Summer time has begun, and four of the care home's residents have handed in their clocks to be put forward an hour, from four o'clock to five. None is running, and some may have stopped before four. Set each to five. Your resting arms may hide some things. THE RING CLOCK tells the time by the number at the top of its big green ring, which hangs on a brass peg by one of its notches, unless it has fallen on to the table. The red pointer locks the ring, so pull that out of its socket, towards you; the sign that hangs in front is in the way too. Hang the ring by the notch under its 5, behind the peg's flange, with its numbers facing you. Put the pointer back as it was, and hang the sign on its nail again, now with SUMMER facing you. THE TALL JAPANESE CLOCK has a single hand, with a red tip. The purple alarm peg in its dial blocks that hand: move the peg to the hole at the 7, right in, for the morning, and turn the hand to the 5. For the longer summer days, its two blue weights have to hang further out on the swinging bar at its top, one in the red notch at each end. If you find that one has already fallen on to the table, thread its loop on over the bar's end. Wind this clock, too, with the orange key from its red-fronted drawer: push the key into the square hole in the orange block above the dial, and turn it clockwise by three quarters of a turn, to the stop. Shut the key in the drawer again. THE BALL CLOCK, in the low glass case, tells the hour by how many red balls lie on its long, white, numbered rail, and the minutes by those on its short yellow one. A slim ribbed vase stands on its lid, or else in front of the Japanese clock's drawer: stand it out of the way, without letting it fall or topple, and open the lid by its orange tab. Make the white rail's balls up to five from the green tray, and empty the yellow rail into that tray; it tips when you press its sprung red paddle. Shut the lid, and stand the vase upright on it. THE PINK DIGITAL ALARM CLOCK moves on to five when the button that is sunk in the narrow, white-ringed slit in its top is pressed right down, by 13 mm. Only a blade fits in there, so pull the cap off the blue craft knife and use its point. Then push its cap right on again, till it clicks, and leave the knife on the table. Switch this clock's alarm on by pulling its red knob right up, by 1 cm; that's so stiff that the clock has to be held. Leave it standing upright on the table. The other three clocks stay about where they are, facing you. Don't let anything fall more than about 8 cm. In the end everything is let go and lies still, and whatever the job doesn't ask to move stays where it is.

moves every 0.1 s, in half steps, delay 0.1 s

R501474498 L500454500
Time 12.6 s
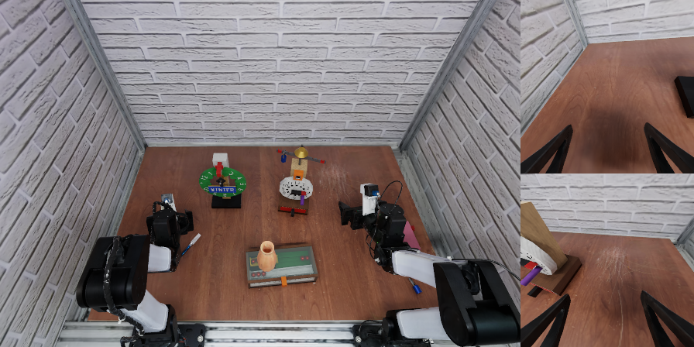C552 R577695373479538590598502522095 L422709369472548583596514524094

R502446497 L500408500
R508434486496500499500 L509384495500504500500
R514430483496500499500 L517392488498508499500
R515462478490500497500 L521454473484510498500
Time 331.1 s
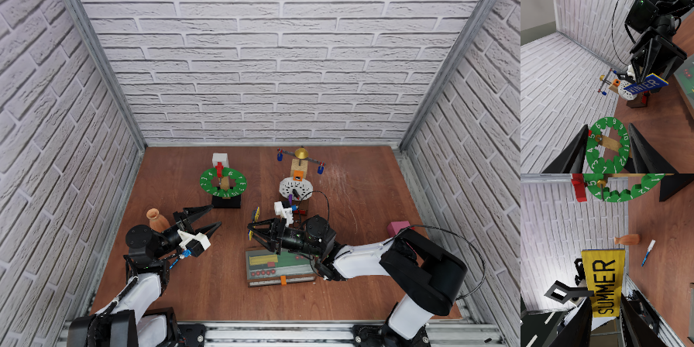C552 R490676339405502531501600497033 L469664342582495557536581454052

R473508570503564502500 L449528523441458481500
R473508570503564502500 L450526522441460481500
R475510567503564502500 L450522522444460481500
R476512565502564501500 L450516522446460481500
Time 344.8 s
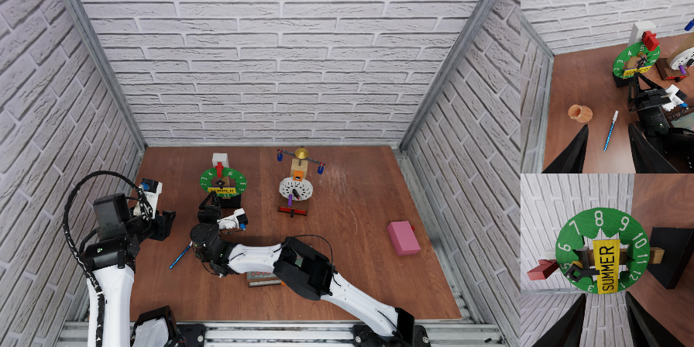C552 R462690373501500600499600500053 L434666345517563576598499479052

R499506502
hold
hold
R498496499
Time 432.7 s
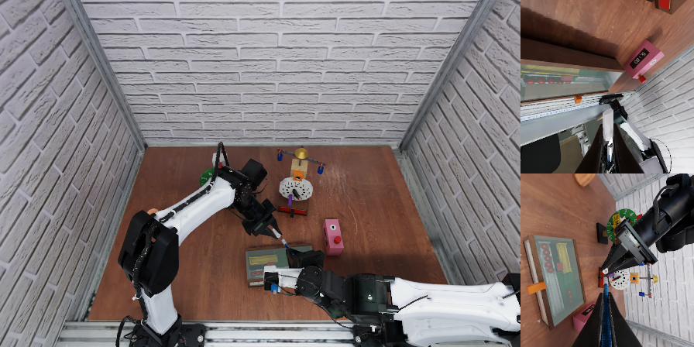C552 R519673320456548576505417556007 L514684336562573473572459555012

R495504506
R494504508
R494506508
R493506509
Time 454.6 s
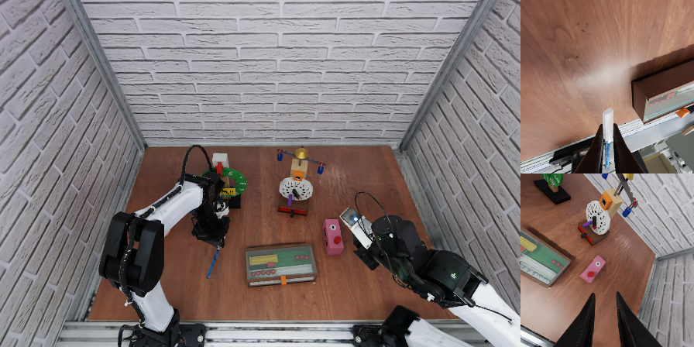C552 R567665331484567572574459554028 L467706338520596478595476482011

R524514519489506524500 L431508532527534511490
R521512522492504527500 L429510538530538514490
R520510520493504525500 L438508533527534511490
R520508523497504526500 L433508536527534514490
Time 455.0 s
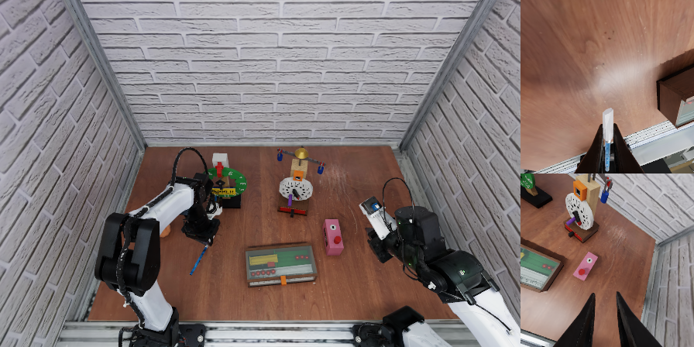C552 R577665335489569572586470542028 L456710341512598484593484467011

R517508526498504529500 L429510541530538514490
R517508526500502526500 L439506536527532511490
R524510531501506528500 L444508535524530511490
R527510537502506532500 L456508534524528511490
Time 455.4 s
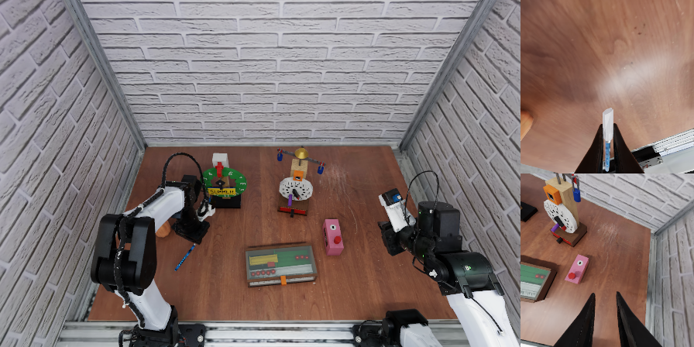C552 R584665338489568573592480533028 L447714345505599491588491453011

R518510532503502525500 L469502529519522508490
R514508531506502525500 L478510521516514505490
R508506529506498525500 L487512520515510504490
R518504529506504525500 L490518515510506503490
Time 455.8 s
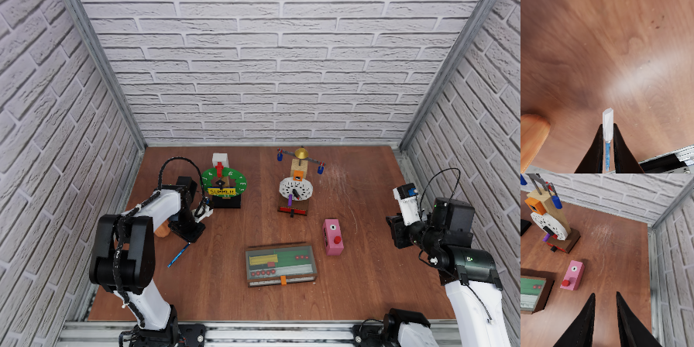C552 R591665341489566574597490523028 L444717347502600496584496445011

R515506527505502522500 L492514514509504502490
R497506520505496517500 L493516515509502502490
R486504514506492512500 L493520509
R483506509504490508500 L495522506
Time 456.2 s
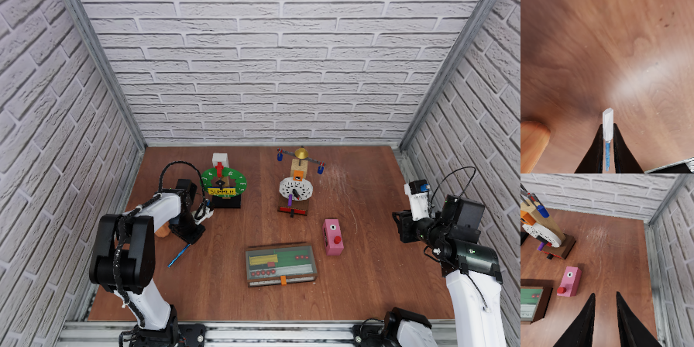C552 R595666344489565575598496518028 L443720348502600499583498444011

R484508508502490507500 L495518509
R485508506502490507500 L495510509
R485508506502490507500 L495510509
R488508506501492506500 L495512506
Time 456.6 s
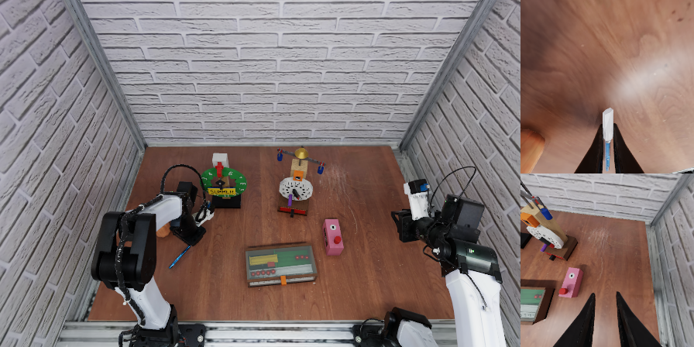C552 R594666345486564575598498520028 L443722348501600500583499444011

R493506505 L495516503
R498502503 L495512503
L496506505
L496504505
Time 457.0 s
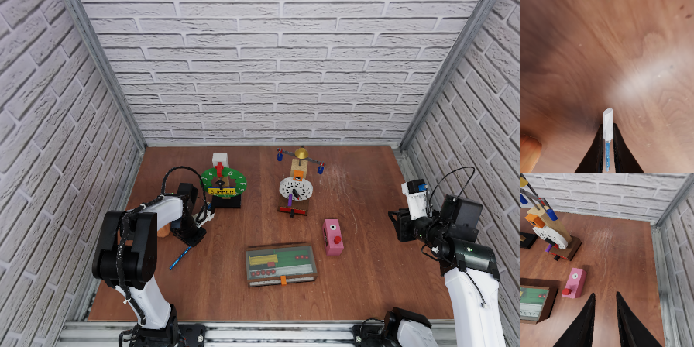C552 R593666345483564575598501522028 L443724348501600500583498444011

L496504505
L495504506
L496504505
L496504505
L496504505
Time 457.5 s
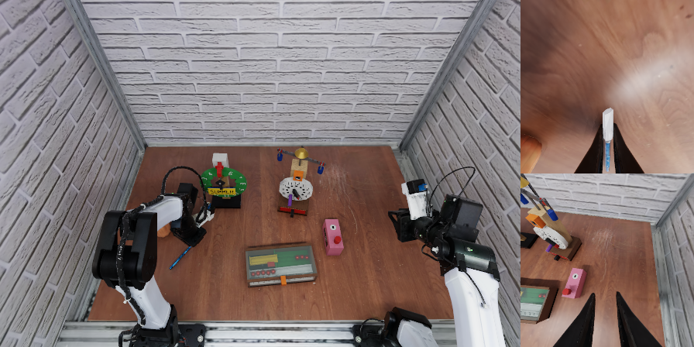C552 R593666345483564575598500522028 L443724348502600500583498444011

L496504502
L497504500
L497504500
L497504500
L497504500
L497504500
L497504500
L497504500
L497504500
L497504500500500500518
L497504500500500500518
L497502500500500500515
L493504502
L493504502
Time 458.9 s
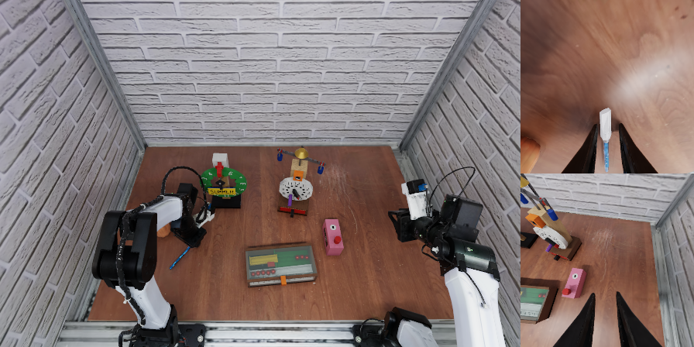C552 R593666345483564575598500522028 L444724348502600499583498444028

L493504502
L493460502
L492418501
L486402502509492502528
L486392499518486499528
L481408488525478497529
L476428481528470497515
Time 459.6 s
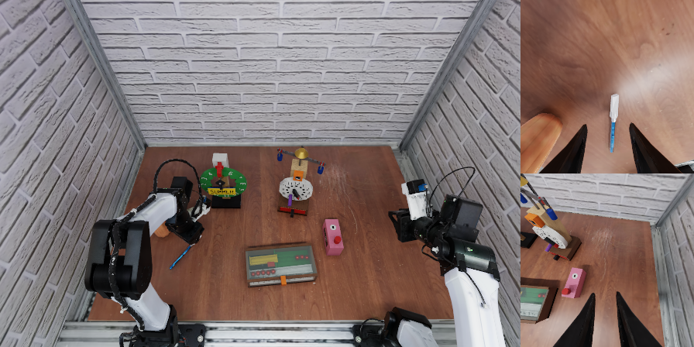C552 R593666345483564575598500522028 L440712350501600509585504448062

L475448477529464495508
L474452487535462494500
L476448499541462494500
L473444505543462493500
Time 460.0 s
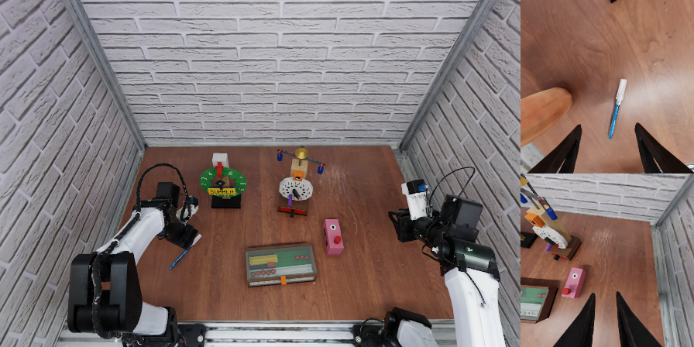C552 R593666345483564575598500522028 L435707344499598522593509464070

L474442507545462492500
L473442509545462492500
L474444507546464490500
L474444507547464492500
